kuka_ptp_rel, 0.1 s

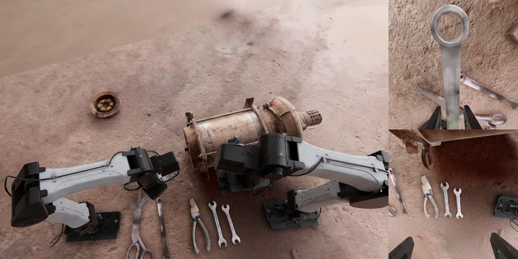R joints 77 81 91 -91 -1 69, 52 -138 241, 2 14 -99, 14 -98 -13, 93. L joints -69 89 66 -68 1 -21, 91 135 101, -2 2 -100, -75 -66 0, 29. Camera -109 -7 864, 50 -2 -86, -6 -100 -1

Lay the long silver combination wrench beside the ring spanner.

R: PTP_REL {A1 -3.46, A2 -0.94, A3 -0.16, A4 -0.27, A5 0.03, A6 -3.42}
R: GRIP(94.2)
L: PTP_REL {A1 -1.89, A2 0.35, A3 0.35, A4 0.05, A5 0.01, A6 -4.56}
L: GRIP(0.0)
